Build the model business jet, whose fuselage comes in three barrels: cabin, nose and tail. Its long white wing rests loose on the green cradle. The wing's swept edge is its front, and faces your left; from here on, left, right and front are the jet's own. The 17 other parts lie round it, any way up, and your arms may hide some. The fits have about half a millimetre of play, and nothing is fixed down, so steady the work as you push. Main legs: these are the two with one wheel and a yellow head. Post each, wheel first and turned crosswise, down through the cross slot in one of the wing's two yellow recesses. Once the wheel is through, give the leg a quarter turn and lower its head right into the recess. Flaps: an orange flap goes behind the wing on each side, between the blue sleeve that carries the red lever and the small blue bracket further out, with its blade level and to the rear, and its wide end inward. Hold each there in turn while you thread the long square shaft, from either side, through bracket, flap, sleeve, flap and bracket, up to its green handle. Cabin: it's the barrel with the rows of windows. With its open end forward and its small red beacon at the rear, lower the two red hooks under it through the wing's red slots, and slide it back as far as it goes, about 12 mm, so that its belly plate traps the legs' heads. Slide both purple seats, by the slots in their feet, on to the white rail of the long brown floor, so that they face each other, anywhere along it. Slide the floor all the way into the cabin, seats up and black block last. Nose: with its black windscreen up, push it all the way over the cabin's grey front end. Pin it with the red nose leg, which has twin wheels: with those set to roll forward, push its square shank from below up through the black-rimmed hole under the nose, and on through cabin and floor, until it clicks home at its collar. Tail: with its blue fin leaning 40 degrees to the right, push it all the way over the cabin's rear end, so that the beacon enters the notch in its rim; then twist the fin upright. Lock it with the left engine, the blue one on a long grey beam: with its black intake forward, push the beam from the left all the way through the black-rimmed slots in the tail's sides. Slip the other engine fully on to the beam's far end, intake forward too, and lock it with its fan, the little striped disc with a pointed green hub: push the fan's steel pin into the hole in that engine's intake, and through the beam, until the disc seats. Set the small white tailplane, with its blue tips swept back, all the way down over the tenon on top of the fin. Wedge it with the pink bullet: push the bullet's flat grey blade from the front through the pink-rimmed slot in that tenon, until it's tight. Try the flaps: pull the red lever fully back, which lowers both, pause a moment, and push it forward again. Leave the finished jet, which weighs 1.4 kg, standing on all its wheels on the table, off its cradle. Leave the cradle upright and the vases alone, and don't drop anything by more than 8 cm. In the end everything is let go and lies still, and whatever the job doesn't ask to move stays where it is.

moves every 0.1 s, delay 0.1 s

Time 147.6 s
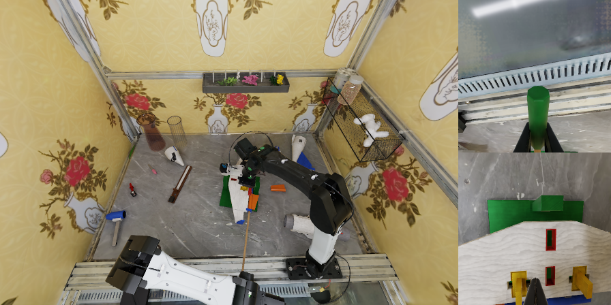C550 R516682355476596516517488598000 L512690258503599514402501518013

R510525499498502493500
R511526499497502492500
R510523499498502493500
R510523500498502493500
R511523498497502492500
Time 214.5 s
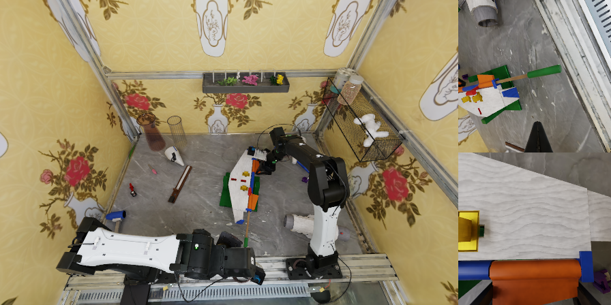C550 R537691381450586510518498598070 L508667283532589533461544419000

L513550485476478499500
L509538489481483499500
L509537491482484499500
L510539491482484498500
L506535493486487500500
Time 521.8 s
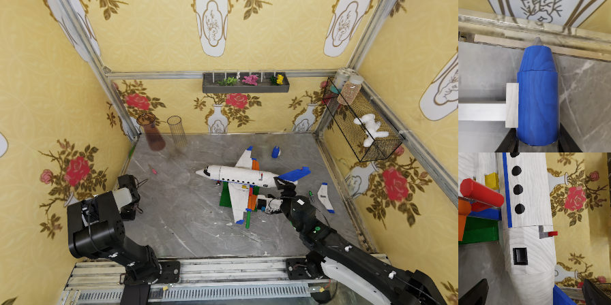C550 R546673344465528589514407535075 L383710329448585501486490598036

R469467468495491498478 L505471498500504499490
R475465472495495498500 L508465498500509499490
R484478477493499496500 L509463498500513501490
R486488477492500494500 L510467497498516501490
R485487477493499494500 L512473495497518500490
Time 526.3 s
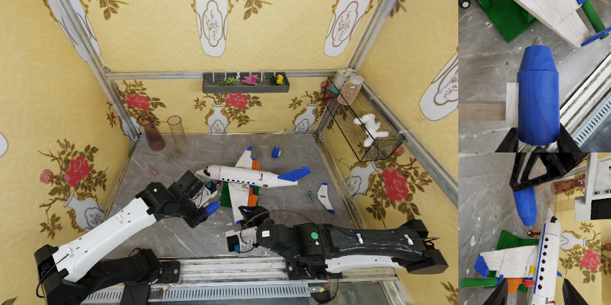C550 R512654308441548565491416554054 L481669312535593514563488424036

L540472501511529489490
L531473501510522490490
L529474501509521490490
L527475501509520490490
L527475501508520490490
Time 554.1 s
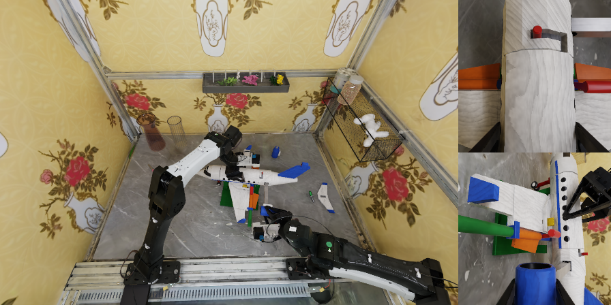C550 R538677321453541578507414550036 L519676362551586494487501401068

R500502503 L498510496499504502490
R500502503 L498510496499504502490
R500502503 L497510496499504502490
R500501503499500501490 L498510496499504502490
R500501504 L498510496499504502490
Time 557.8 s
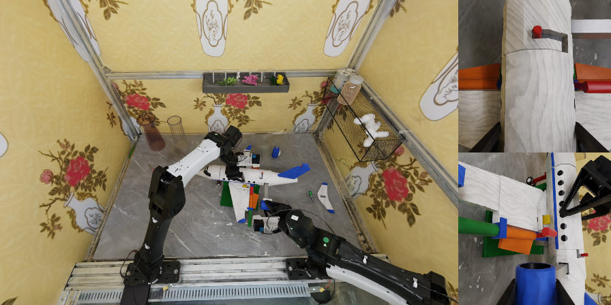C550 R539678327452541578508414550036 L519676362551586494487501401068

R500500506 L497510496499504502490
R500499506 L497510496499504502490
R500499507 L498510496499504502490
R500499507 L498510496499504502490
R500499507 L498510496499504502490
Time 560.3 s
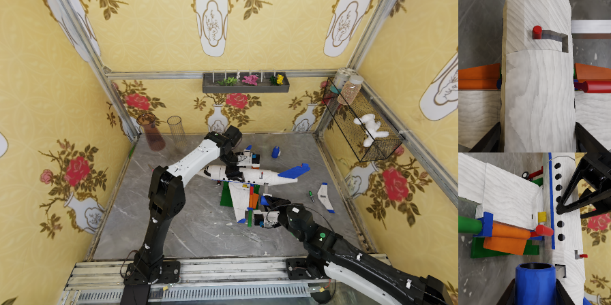C550 R539678332453541578507414550036 L519676362551586494487501401068

R499498505 L498510496499504502490
R499498505 L497510496499504502490
R499497505 L498510496499504502490
R499497505 L497510496499504502490
R499497505 L497510496499504502490
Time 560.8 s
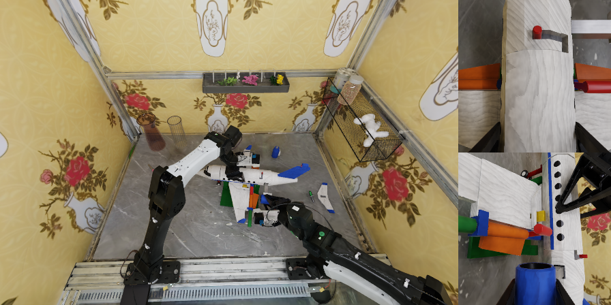C550 R540678333453541578507413549036 L519676362551586494487501401068

R498497505 L498510496499504502490
R498497505 L497510496499504502490
R499497506 L497510496499504502490
R499497506 L497510496499504502490
R499497507 L498510495499504502490
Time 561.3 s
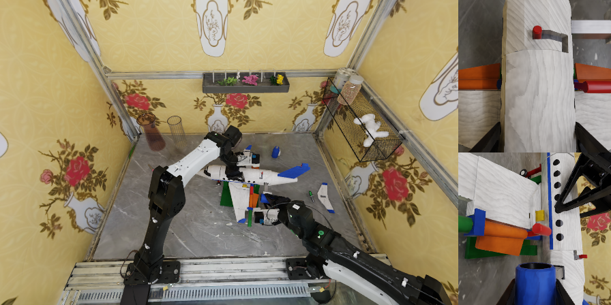C550 R540678335452541578507413549036 L518676362551586495487501401068

R499497507 L498510495499504503490
R499497507 L498510494499505503490
R499497506 L498510494499505503490
R499497505 L498510493499505503490
R499497505 L499510493499505503490
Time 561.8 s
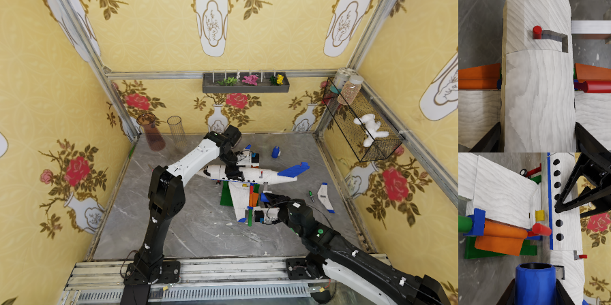C550 R540678335452541578506413549036 L518676363552586495488501401068

R499497504 L499510492499506503490
R499497504 L499510492499506503490
R499497504 L498510493499506503490
R499497504 L499510492499506503490
R499497504 L499510492499506503490
R499497504 L499510492499506503490
R499497504 L499510492499506503490
R499497504 L499510492499506503490
R499497504 L499510492499506503490
R499497504 L499510492499506503490
R499497503500501501508 L499510492499506503490
R499497502 L499510492499506503490
R499497501500500501500 L499510492499506503490
R499498500 L499510492499506503490
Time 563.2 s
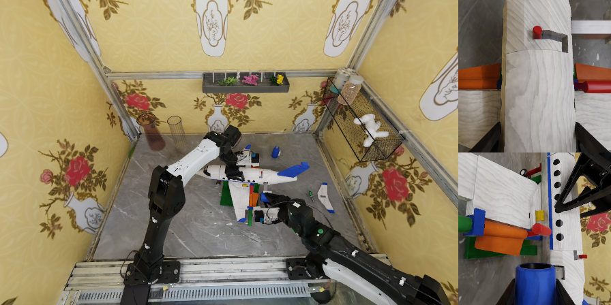C550 R540678335452541578506413549036 L518676363552586495489501401068

R499498499499499501500 L499510492499506503490
R500497498 L499510492499506503490
R500497497500498501500 L498510492499506503490
R500497496 L499510492499506503490
R500498496 L499510492499506503490
R499500496 L498510492499505503490
R499500497 L499510493499505503490
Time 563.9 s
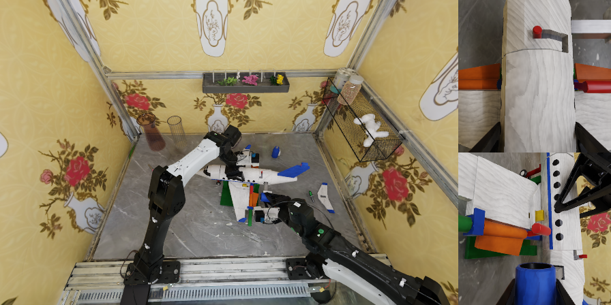C550 R540678335451541577506413550036 L518676363552586495488501401068

R499500497 L499510492499505503490
R499500497 L499510492499505503490
R499500497 L498510493499505503490
R499500497 L498510493499505503490
R499500498 L498510493499505503490
L498510493499505503490
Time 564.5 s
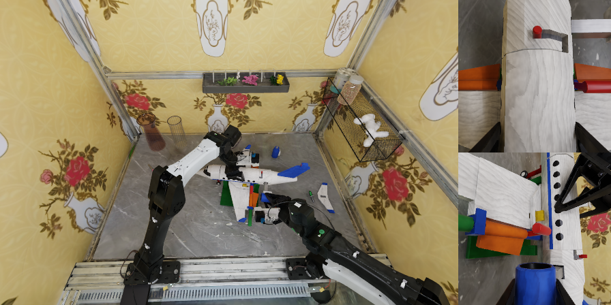C550 R540678335451541577506414550036 L518676363552585495488502401068

L498510493499504503490
L498510493499504503490
L498510493499504503490
L498510493499504503490
L498510493499504503490
R500500501 L498510493499504503490
R500500502 L498510493499504503490
R500500502 L498510493499505503490
R500499503 L498510493499504503490
R500497503 L498510493499504503490
R500497504 L498510493499504503490
R500497505 L498510493499505503490
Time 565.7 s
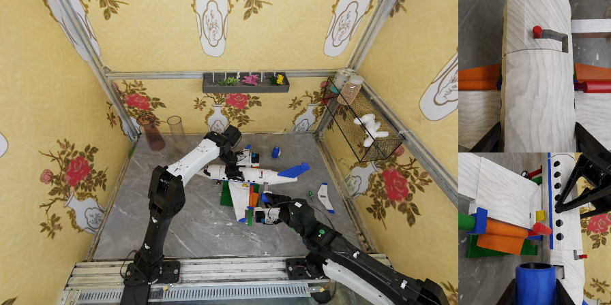C550 R540678335451541577506413550036 L518676363552585495488502401068

R500497505 L498510493499505503490
R500497506 L498510493499505503490
R499497505 L498510493499505503490
R500497504 L498510493499505503490
R499497504 L498510493499505503490
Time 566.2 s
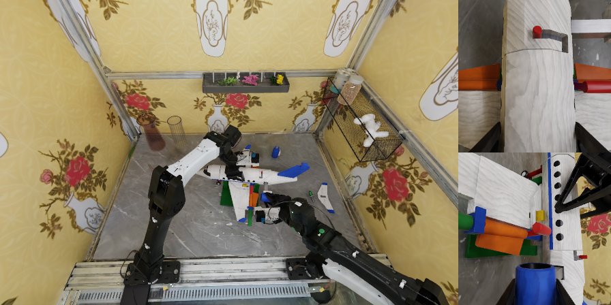C550 R540678336450541576505413550036 L518676363552585495488502401068

R500497503 L498510492499505503490
R499497503 L498510493499505503490
R500497502 L498510493499505503490
R499497501 L498510493499505503490
R500497501 L498510493499505503490
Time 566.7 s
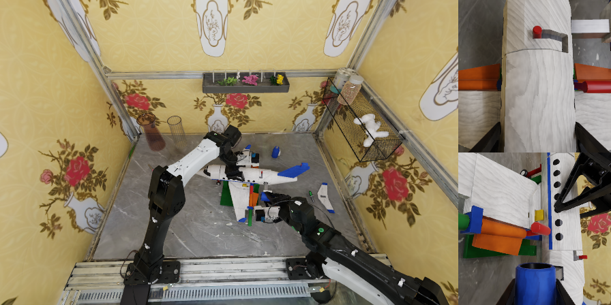C550 R540678336450541576505414550036 L518676363552585495488502401068

R499497501 L498510492499505503490
R499498501 L498510493499505503490
R499497501 L498510492499505503490
R499497500 L498510493499505503490
R499498500 L498510493499505503490
R499498500 L498510493499505503490
R500498500 L498510492499505503490
R500498500 L498510493499505503490
R500497502 L498510493499505503490
R500498503 L498510493499505503490
R500497504 L498510493499505503490
R500497504 L498510493499505503490
R500497504 L498510492499505503490
R500497504 L498510493499505503490
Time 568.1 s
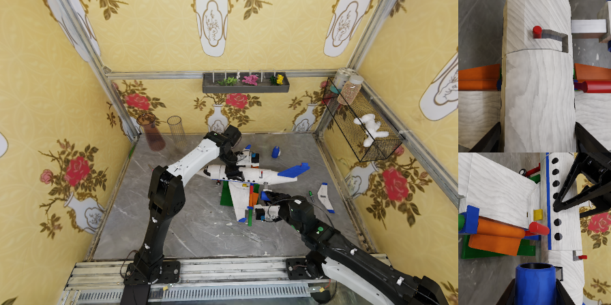C550 R540678337451541577506414550036 L518676363552585495488502401068

R500497504 L498510493499505503490
R500497505 L498510492499505503490
R500497505 L498510493499505503490
R500497505 L498510493499505503490
R500497503 L498510493499505503490
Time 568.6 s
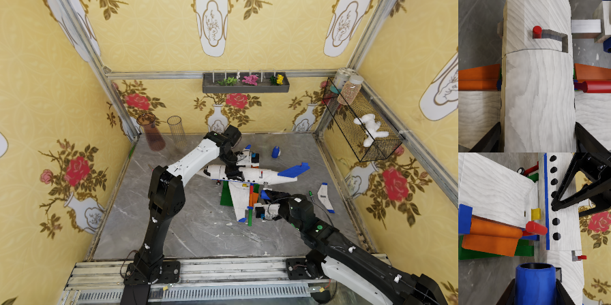C550 R540677339451541577507414551036 L518676363552585495488502401068

R500497502 L498510493499505503490
R500497501 L498510493499505503490
R501498501 L498510493499505503490
R501498501 L498510492499505503490
L498510493499505503490
L498510493499505503490
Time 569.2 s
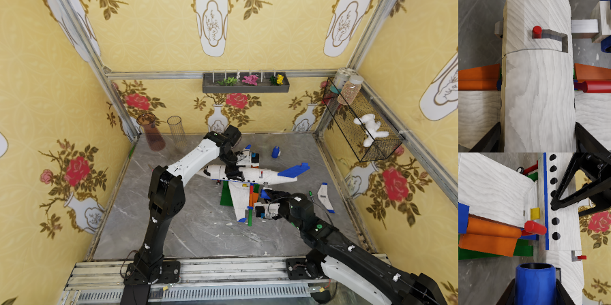C550 R540678339451541576506414551036 L518676363552585495488502401068

L498510493499505503490
L498510493499505503490
L498510493499505503490
L498510493499505503490
L498510493499505503490
L498510493499505503490
R500499502 L498510493499505503490
R500499504 L498510493499505503490
R500499505 L498510493499505503490
R499498506 L498510493499505503490
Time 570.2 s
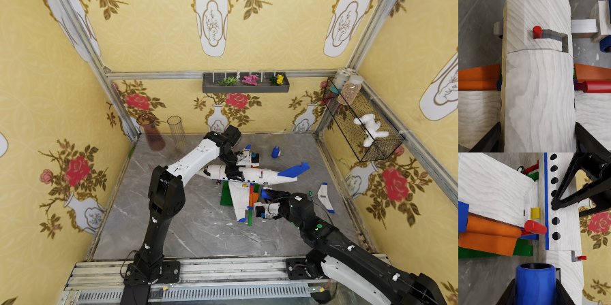C550 R540678340450542576505414551036 L518676363552585495488502401068

R500498506 L498510493499505503490
R500499505 L498510493499505503490
R500499505 L498510492499505503490
R499499505 L498510493499505503490
R499499506 L498510493499505503490
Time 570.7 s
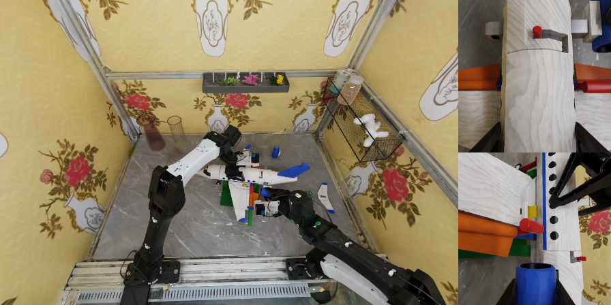C550 R541678342451542576505414551036 L518676363552585495488502401068

R500499506 L498510493499505503490
R500499506 L498510493499505503490
R500499505 L498510493499505503490
R500499505 L498510493499505503490
R500499505 L498510493499505503490
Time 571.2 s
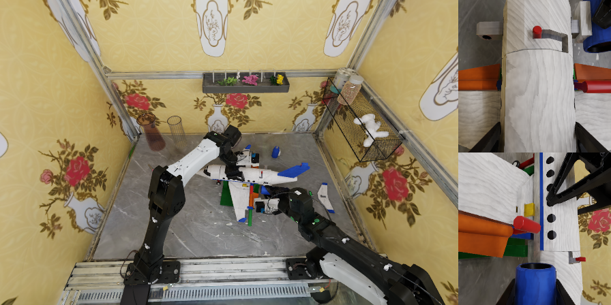C550 R541678344451542576505414551036 L518676363552585495488502401068

R500499504 L498510493499505503490
R499499502 L498510493499505503490
L498510493499505503490
L498510493499505503490
L498510493499505503490
L498510493499505503490
L498510493499505503490
L498510493499505503490
L498510493499505503490
L498510493499505503490
L498510493499505503490
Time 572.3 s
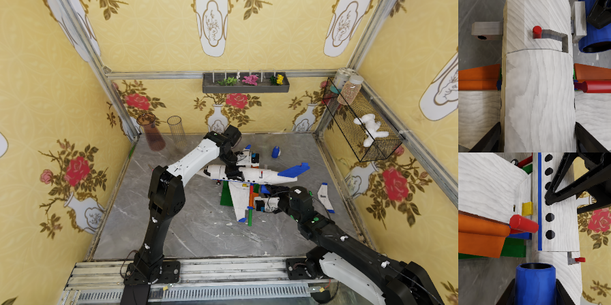C550 R541678345451542576506414551036 L518676363552585495488502401068

L498510493499505503490
L498510493499505503490
R499499501 L498510493499505503490
R499499502 L498510493499505503490
R500499503 L498510493499505503490
R500499503 L498510493499505503490
R500499502 L498510493499505503490
L498510493499505503490
L498510493499505503490
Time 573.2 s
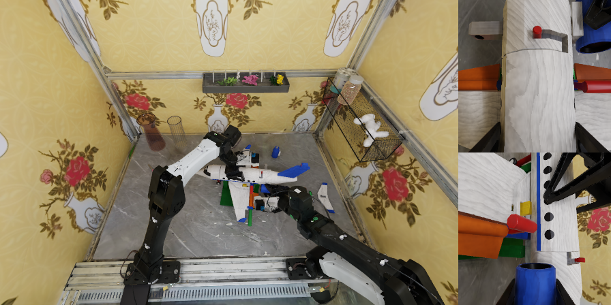C550 R541678346451541577506414550036 L518676363552585495488502401068

L498510493499505503490
L498510493499505503490
L498510493499505503490
L498510493499505503490
L498510492499505503490
L498510492499505503490
L498510492499505503490
L498510492499505503490
L498510492499505503490
L498510492499505503490
R500499501501499500522 L498508495499504503490
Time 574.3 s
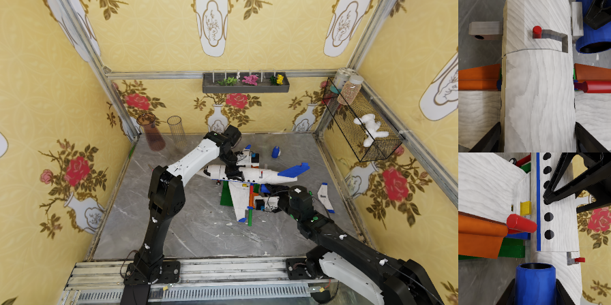C550 R541678346451541577506414550036 L518676363552585495488501401068

R500499501501499500522 L497505498499502502490
R500501499500499499514 L498503499500501501490
R500508496498499498500 L498501500500500500490
R500508496497499498500 L498501500
R500508496497499499500 L498501500
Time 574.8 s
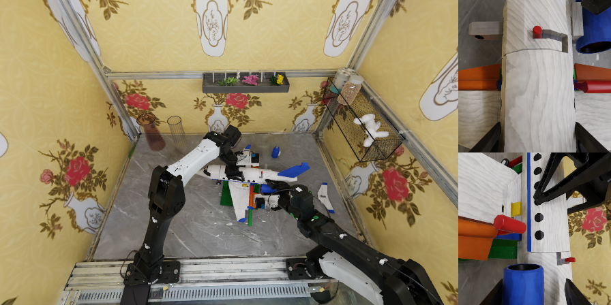C550 R541675347450539578507412548058 L518676363552585495488501401068

R505504489501500501500 L498501500
R509500483504500502500 L498501500
R513497477508500504500 L498501500
R514496476510500506500 L498501500
R513492479512501507500 L498501500
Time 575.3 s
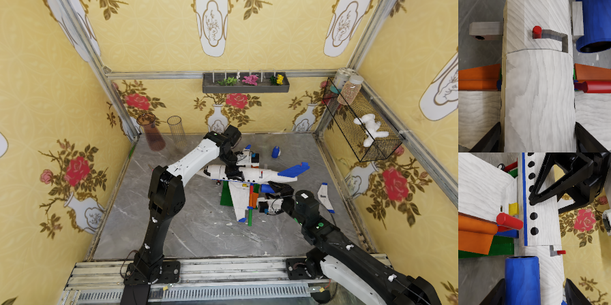C550 R544670342448527581512408538058 L518676363552585495488501401068

R512491482512501506500 L498501500
R509483488508501505500 L498501500
R507478492505501503500 L498501500
R504485496 L498501500
R503477498 L498501500
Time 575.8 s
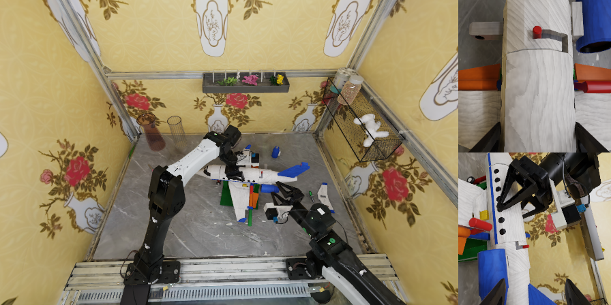C550 R547658337447507584521405521058 L518676363552585495488501401068

R502473499497501499500 L498501500
R502468499496501499500 L498501500
R501483500494500498500 L498501500
R501487501493501497500 L498501500
R501488501492501496500 L498501500
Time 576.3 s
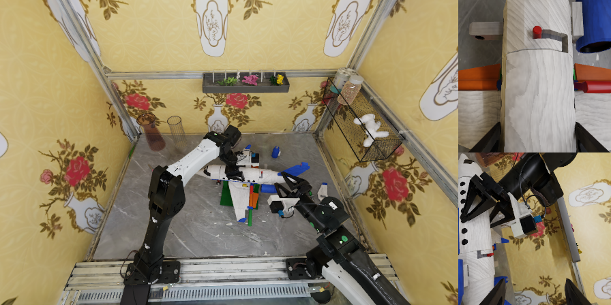C550 R547641336447503584523404518058 L518676363552585495488501401068

R501478501492501497500 L498501500
R502483501494501498500 L498501500
R502484501494501498500 L498501500
R501486501492501497500 L498501500
R501477501492501497500 L498501500
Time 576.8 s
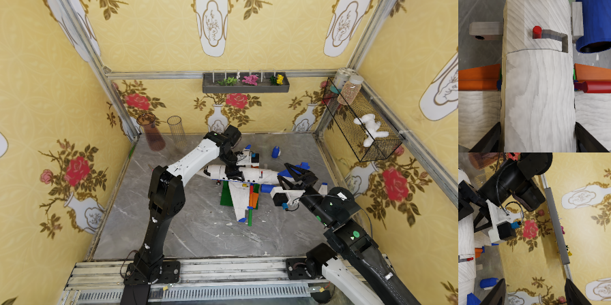C550 R547628336447504584522404519058 L518676363552585495488501401068

R501483501494501498500 L498501500
R501489511489503500500 L498501500
R500495521482505502500 L498501500
R500502534476508505500 L498501500
R501511538473510508500 L498501500
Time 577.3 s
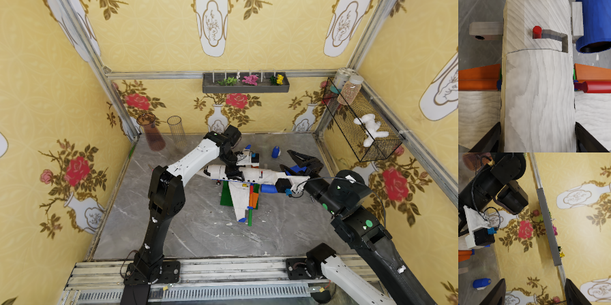C550 R546614342449509585525406525058 L518676363552585495488501401068

R504524539472511510500 L498501500
R505528539472512511500 L498501500
R507527539473513512511 L498501500
R507526539474514512512 L498501500
R509527538475515513507 L498501500
